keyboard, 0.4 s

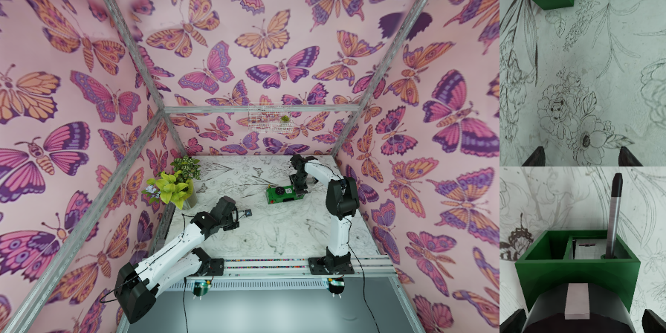R 277 815 504, 1 100 -2, 16 -2 -99, 91. L -71 748 312, 35 82 46, 24 39 -89, 56. Camera 889, 0 76 65, 100 0 0

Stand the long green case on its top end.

R> a1 f13 s1
